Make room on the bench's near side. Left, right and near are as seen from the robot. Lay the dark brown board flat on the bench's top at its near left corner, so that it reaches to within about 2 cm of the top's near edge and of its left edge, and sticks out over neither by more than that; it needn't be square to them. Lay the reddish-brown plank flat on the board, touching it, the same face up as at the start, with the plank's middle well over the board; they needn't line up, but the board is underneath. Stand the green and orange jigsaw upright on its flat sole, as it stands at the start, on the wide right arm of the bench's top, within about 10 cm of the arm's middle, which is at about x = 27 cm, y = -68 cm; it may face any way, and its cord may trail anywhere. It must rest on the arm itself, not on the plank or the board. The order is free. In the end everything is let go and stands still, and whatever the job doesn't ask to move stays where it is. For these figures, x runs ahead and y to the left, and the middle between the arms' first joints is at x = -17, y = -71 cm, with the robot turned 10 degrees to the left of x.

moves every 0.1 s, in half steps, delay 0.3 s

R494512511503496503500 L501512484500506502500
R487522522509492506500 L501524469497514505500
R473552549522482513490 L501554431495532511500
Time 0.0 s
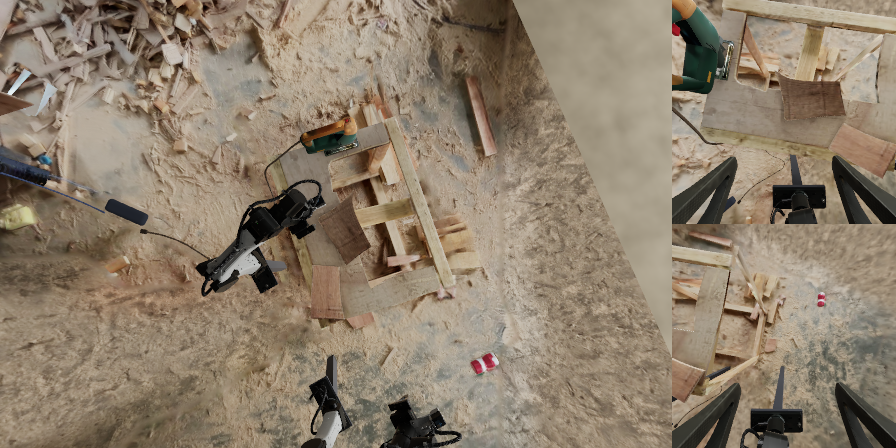C583 R562791139542588524547501412094 L478794295540589522546501411094

R460566577535474516490 L502566398495546511500
R447578601547466519486 L503580376495558511500
R446576617554462516491 L505582376498562510500
R444574623559462519488 L508596381497566512500
R444570625561462520493 L510606381497568512500
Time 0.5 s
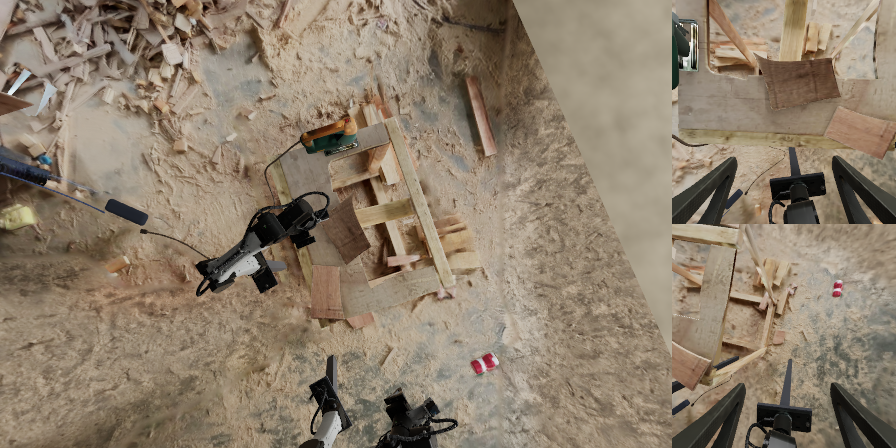C583 R555806145525591533554515417080 L478807280532594508528499404094

R440566622562464524492 L513610386497568512500
R435564621562464526495 L514610388496566509500
R429564618561466530493 L517604414497552503500
R428566615558466533495 L518604436496540501500
R434560604554470534494 L518596465496524499500
